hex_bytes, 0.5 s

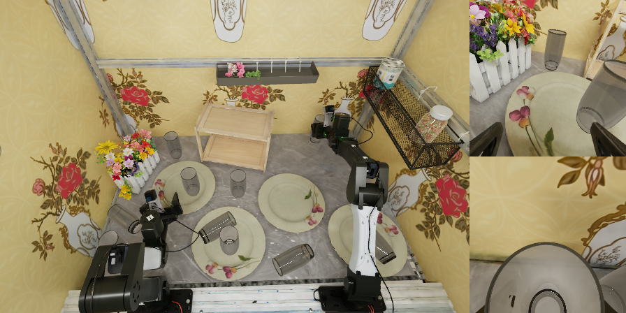R 393 770 826, -11 43 90, 99 3 11, 65. L -278 783 447, -12 22 97, 98 -14 15, 91. Camera 887, -1 77 64, 100 1 0

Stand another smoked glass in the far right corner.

7488108727E480C803BB3800800800800800800000
